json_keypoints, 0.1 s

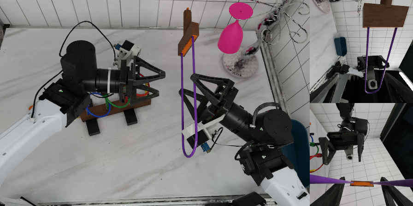R 267 -107 369, 55 81 19, -3 -20 98, 73. L 296 -36 326, -2 -100 -8, -1 -8 100, 89. Camera 0 11 849, 42 -7 -90, -3 -100 6
{"right": {"points": [200.4, -204.4, 346.6, 267.9, -97.3, 323.5, 265.2, -116.2, 414.3]}, "left": {"points": [298.1, 83.3, 335.4, 295.7, -40.6, 380.6, 296.4, -32.1, 271.7]}}

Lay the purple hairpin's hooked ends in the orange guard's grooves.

{"right": {"points": [205.8, -205.8, 377.9, 275.1, -99.7, 377.9, 271.0, -128.0, 453.7]}, "left": {"points": [295.5, 87.0, 350.2, 297.8, -39.4, 387.9, 299.6, -24.2, 279.2]}}
